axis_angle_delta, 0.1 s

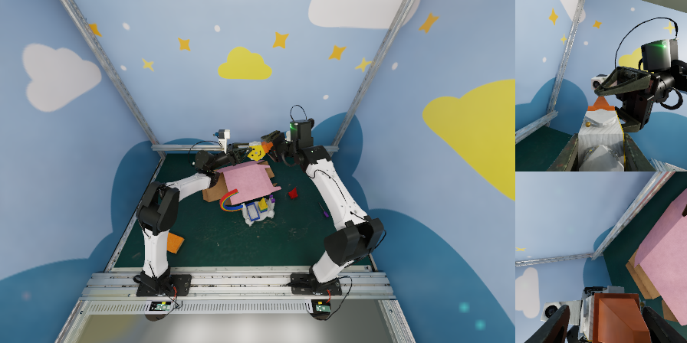R 456 -103 351, 65 62 -44, -25 -37 -90, 64. L 452 -30 343, 19 -91 36, -94 -6 32, 38. Camera -52 -56 800, 63 -2 -78, -1 -100 2

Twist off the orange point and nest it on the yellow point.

right position: 0.0 -0.3 -0.4; rotation: -0.52 0.23 -0.82 1.1; gripper: 6.5
left position: 0.0 0.0 0.0; rotation: -0.04 -0.99 0.13 0.1; gripper: 0.0
